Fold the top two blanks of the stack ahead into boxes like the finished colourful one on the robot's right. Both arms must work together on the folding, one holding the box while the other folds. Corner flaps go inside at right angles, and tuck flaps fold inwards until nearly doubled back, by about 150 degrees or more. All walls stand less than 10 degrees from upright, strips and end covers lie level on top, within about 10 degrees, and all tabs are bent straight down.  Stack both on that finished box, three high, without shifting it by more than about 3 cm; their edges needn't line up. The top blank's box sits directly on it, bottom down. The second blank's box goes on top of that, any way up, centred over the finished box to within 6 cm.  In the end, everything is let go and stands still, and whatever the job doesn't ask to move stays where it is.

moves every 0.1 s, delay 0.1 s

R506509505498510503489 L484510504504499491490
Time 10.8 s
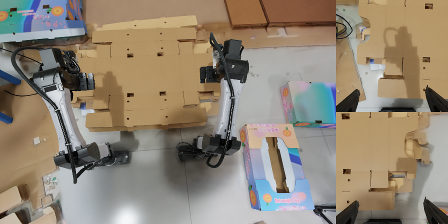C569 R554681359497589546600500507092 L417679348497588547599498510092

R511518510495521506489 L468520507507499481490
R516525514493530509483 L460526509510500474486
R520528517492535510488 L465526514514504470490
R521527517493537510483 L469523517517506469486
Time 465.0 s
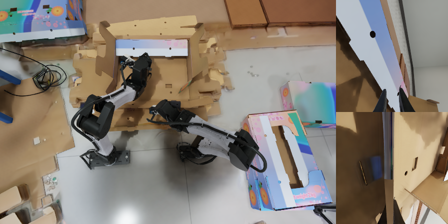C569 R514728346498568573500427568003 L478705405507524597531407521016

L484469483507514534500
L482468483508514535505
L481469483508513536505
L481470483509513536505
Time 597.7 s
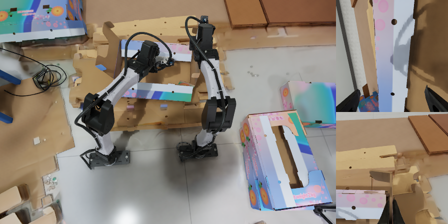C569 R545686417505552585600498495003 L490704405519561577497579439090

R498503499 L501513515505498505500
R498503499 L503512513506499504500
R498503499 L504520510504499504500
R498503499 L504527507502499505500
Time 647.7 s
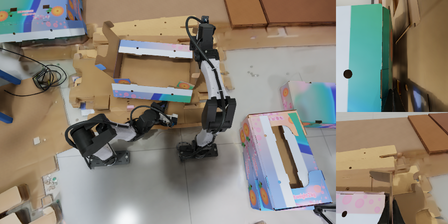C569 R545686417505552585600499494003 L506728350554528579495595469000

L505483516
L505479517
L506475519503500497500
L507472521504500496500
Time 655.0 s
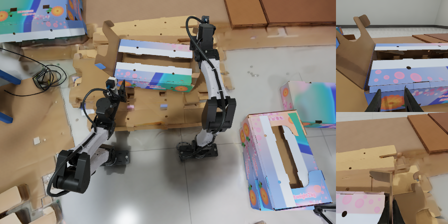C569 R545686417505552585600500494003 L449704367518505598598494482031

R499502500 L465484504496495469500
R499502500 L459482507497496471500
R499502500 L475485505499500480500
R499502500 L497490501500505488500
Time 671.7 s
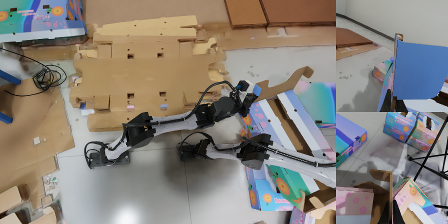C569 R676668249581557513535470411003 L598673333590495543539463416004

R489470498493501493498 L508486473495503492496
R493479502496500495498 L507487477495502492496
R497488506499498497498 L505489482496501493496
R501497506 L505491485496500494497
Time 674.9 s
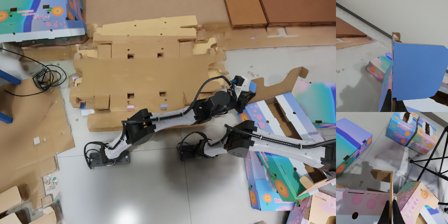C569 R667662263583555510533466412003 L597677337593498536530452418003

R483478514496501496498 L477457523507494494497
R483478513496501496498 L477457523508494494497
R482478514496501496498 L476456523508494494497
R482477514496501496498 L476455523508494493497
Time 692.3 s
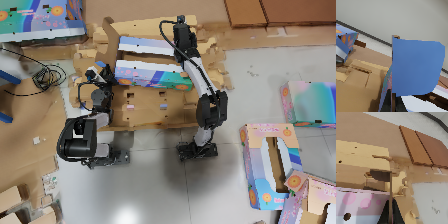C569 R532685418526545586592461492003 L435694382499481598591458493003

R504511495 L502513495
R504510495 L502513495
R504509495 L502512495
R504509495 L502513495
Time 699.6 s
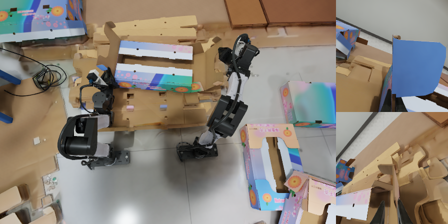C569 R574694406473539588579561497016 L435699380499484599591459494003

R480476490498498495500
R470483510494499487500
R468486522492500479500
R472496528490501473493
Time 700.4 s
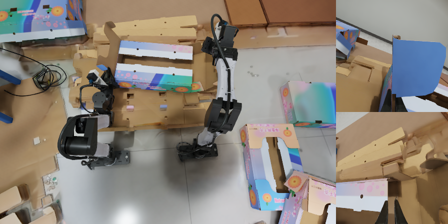C569 R551688411482564574594535493006 L435699380499484599591459494003

R488517536486505469500
R502523542491505475495
R515529546495505481495
R520526531496504487500
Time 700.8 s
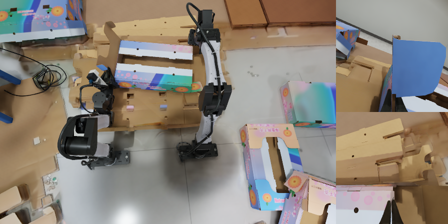C569 R542693422498576565599510491000 L435699380499484599591459494003

R519518515497503491500
R515507506499502494500
R513502504500502496500
R512502504500502496500
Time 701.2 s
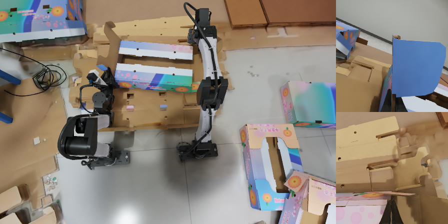C569 R544698427504578563599503490000 L435698380499484599591459494003

R512503504500502497500
R510505503499502497500
R506506503
R502506502
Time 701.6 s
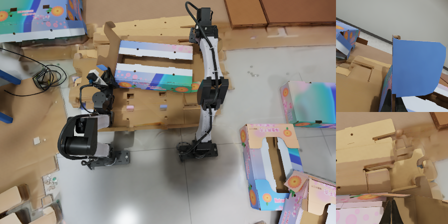C569 R546697428507577564599501488000 L435698380499484599591459494003

R500505501
R499503499
R499502499
hold
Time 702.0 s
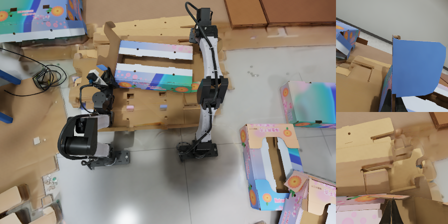C569 R547698428508577563599500488000 L435698380499484599591459494003

hold
R501507504
R503512509
R505518513499499501500
R507520516
R506517516500498501500
R503515515
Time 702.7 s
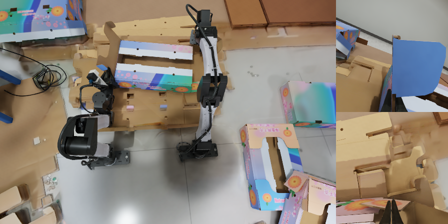C569 R549705431509579560599499487000 L435698380499484599591459494003

R498509508502498501500
R496507501
R496506494
R495503490
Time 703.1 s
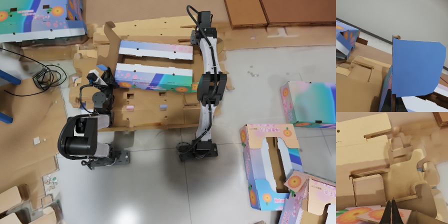C569 R550709434509578561599498487000 L435698380499484599591459494003

R494497488
R494489488502498502500
R494483488503498502500
R494480489505498502500
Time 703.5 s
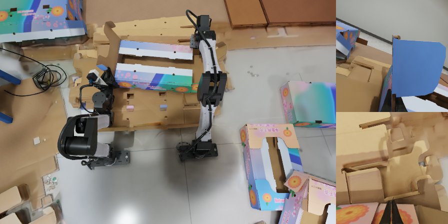C569 R550714432509581558599498487000 L435698380499484599591459494003

R494480491505498502500
R494481493505498502500
R494472495504498502500
R494464495504498502500
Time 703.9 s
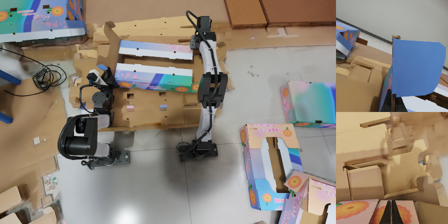C569 R550713430509581558599498487000 L435698380499484599591459494003

R494454494505499502500
R494450494507499502500
R495463494506499502500
R495472496505499502500
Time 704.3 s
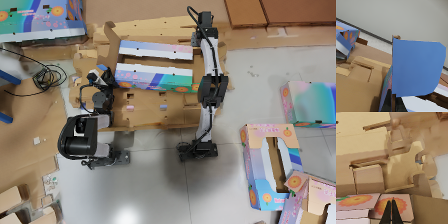C569 R550706428509581558599498488000 L435698380499484599591459494003

R495475496505499502500
R495475497506499502500
R495477497505499502500
R495477497505499502500
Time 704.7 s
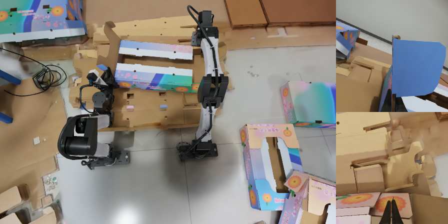C569 R550705428509581558599498488000 L435698380499484599591459494003

R496479498505499501500
R496483498504499501500
R497490499
R497498501
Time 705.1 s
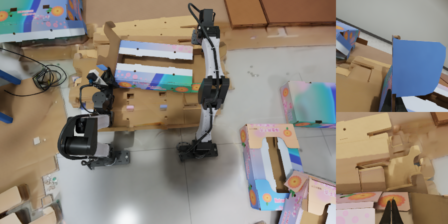C569 R550700427508579561599499488000 L435698380499484599591459494003

R498503501
R498504501
R499504501
R500504501
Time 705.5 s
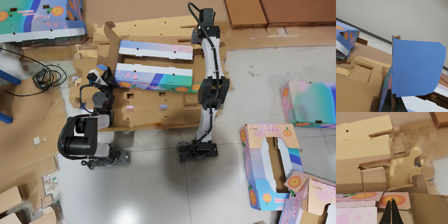C569 R549699427507578562599500489000 L435698380499484599591459494003

R501504501
R501504501
R500503501
R500503501
R500503501
R501509490502500500500
R501516480505499499500
R501521465505498499500
R501516461506497499500
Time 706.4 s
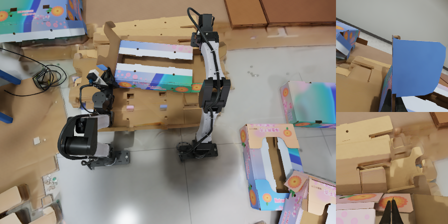C569 R549703425507575566599500489000 L435698380499484599591459494003

R501519470505497499500
R502527479503497499500
R503531496
R503528506497499499500
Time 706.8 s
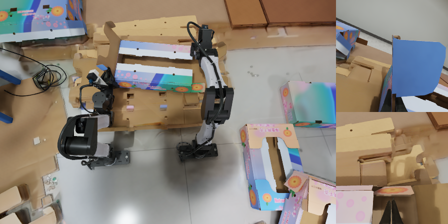C569 R548708418505569572600501491000 L435698380499484599591459494003

R502518510
R503518509496500499500
R503510509
R503503509
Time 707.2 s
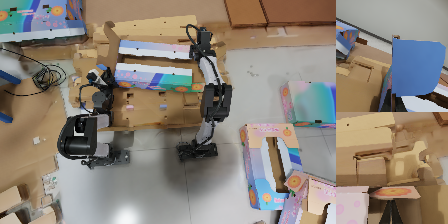C569 R548712420505570572600501492000 L435698380499484599591459494003

R504504508
R504507507
R504510507497500499500
R504511504497500499500
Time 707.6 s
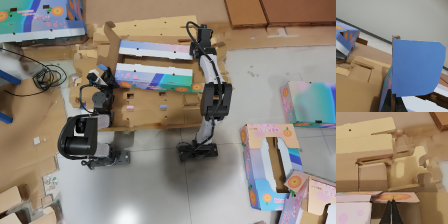C569 R548710423505568573600501492000 L435698380499484599591459494003

R504511502497500499500
R503511498497500499500
R503512495497500499500
R503513492497500499500
R503513489496500499500
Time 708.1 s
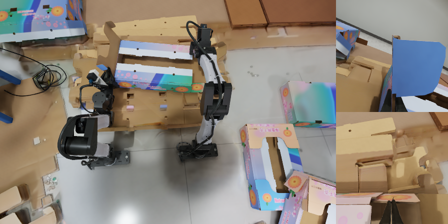C569 R548710423505568573600501492000 L435698380499484599591459494003

R503513486496500499500
R504509486
R504504488
R504500491
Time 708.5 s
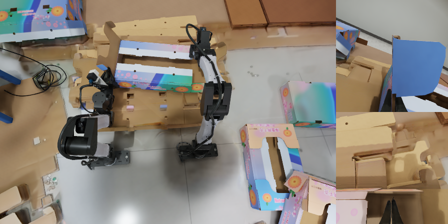C569 R548714421505571570600501492000 L435698380499484599591459494003

R503498493
R504499493
R504500494
R504500494
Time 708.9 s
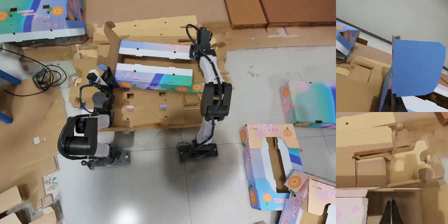C569 R548714421505571570600501492000 L435698380499484599591459494003

R502500495
R502500497
hold
hold
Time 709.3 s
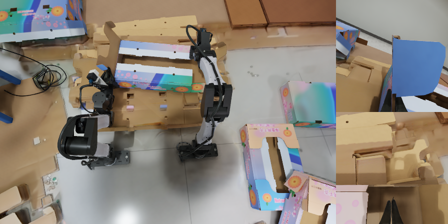C569 R548713419505571570600500492000 L435698380499484599591459494003

hold
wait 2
R500488483
R499477465
R498471453492499500500
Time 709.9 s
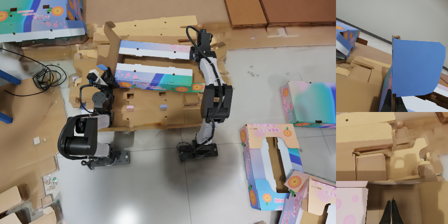C569 R548713416505572570600500493000 L435698380499484599591459494003

R496472452486498501500
R496482464481497501500
R495486475481496502500
R496490480480495502500
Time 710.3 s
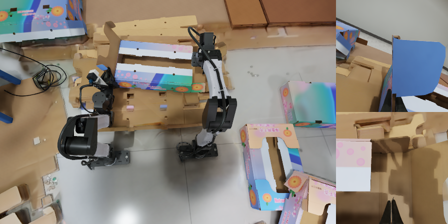C569 R548705397504584553600498494000 L435698380499484599591459494003

R496499483477495502500
R497508481475496502500
R497509479476496502500
R496518472482497502500
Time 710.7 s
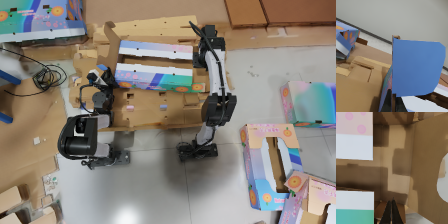C569 R547703386502596528600498499000 L435698380499484599591459494003

R495526468487497502500
R496524474490498502500
R497510487496499502500
R497501498
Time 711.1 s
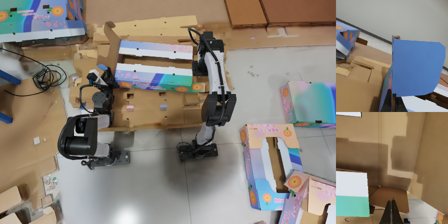C569 R547710376501599513600499501000 L435698380499484599591459494003

R498500499
R498501500
R498502500
R498502500
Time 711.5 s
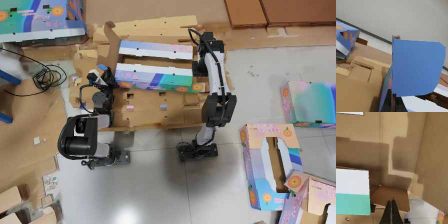C569 R547709376500599514600500501000 L435698380499484599591459494003

R499502500
hold
hold
hold
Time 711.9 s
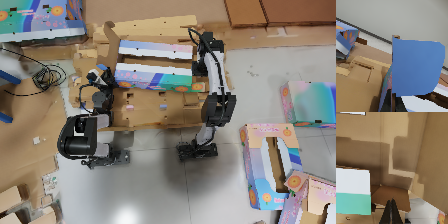C569 R546709376499599514600501501000 L435698380499484599591459494003

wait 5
R499508498
R499515495499499499500
R498516491
R499511488
R500501489503499500500
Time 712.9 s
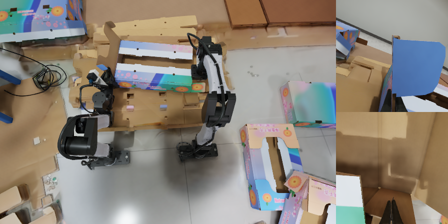C569 R546716374499600510600501501000 L435698380499484599591459494003

R500494492504499500500
R499492494504499500500
R498493495503499500500
R498493495
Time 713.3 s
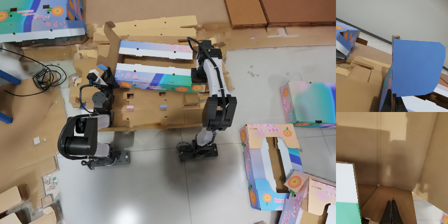C569 R546717371499599511600501502000 L435698380499484599591459494003

R498493495
R498494497
R499493498
R499488506
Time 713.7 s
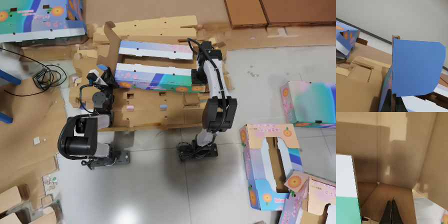C569 R546717370499599511600501502000 L435698380499484599591459494003

R499481513
R499472517
R499471518
R499481512
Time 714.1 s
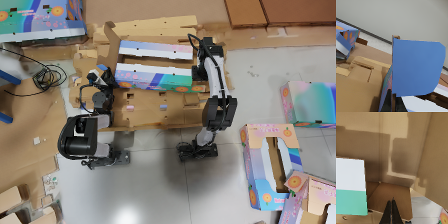C569 R546711372499599512600501502000 L435698380499484599591459494003

R499490508
R499496505
R499497504
R499497504
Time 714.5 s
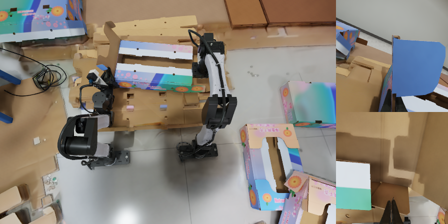C569 R546709374499599513600501502000 L435698380499484599591459494003

R498496504
R499497503
R499498501
hold
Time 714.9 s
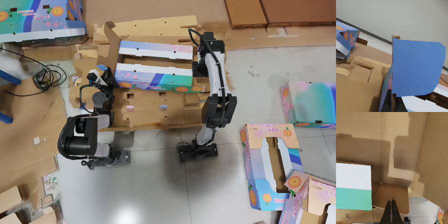C569 R546708375499599513600501502000 L435698380499484599591459494003

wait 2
R508475497505503500500
R516450493510506499500
R527433492517509499500
R537427488522513498500
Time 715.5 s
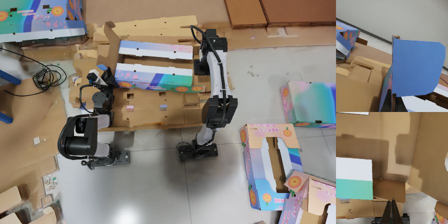C569 R549700374500599516600501500000 L435698380499484599591459494003

R551435483522517496500
R559446481519520495500
R567460479514523495500
R570468479511524496500
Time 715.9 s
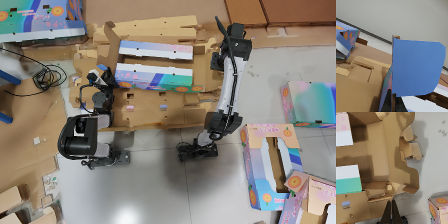C569 R566681370508593537598500479000 L435698380499484599591459494003

R570472477510525496500
R569472476510524495500
R566478470507524496500
R564483464504525497500
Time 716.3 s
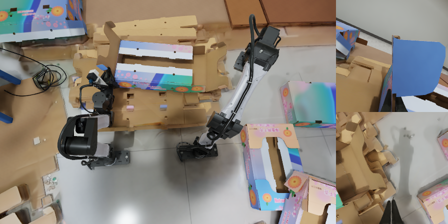C569 R591671363524587542587500451000 L435698380499484599591459494003

R559491456503525497500
R556495451504525496500
R554496446505525495500
R550495441505525495500
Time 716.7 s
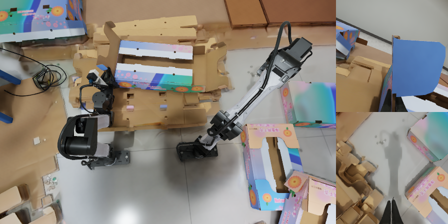C569 R613668349539585536568500427000 L435698380499484599591459494003

R543494438505524494500
R538495436504524494500
R530498432503524495500
R525500429502524495500
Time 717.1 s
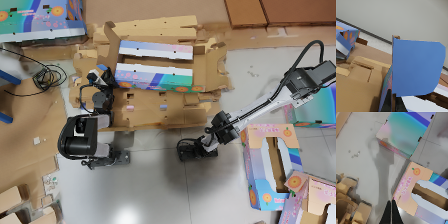C569 R631668328553581526543500410000 L435698380499484599591459494003

R519501427502524496500
R516501426501523496500
R514501426501523496514
R513503427501522496505
